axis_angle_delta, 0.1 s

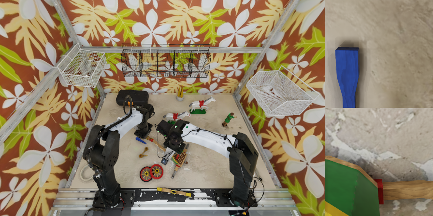R 220 3 74, -1 4 -100, 53 85 3, 5. L 317 170 61, -1 -1 -100, 87 -49 0, 17. Camera -50 65 799, 63 0 -78, 0 -100 0

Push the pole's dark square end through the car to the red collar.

right position: -0.1 0.1 -0.3; rotation: 0.68 -0.04 -0.73 0.9; gripper: 0.0
left position: -0.2 -0.7 -0.3; rotation: 0.62 -0.45 -0.64 1.0; gripper: 3.6
